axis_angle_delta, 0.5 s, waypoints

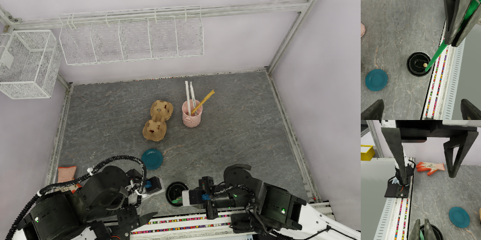R 88 -14 318, 3 94 -35, 100 -1 5, 6. L 104 79 315, 11 -59 -80, -96 -26 6, 90. Camera 54 -17 895, 43 -2 -90, -9 -100 -2

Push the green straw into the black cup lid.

right position: 0.0 0.1 1.3; rotation: 0.93 -0.37 0.00 3.1; gripper: 0.5
left position: 0.0 0.0 0.0
